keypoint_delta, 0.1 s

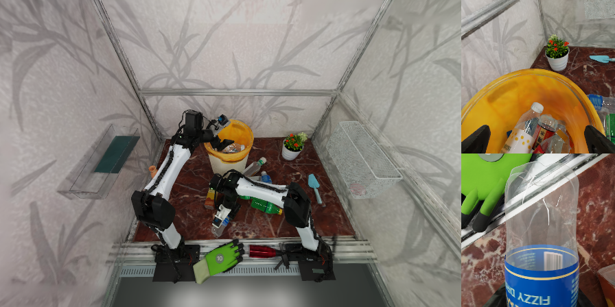R -18 800 264, -17 94 -31, -87 1 50, 46. L -11 524 549, 78 38 50, 44 23 -87, 88. Camera 888, 1 77 64, 100 -1 0

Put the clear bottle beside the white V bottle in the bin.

R531439509476504510489495511 L500500491509484459515531478
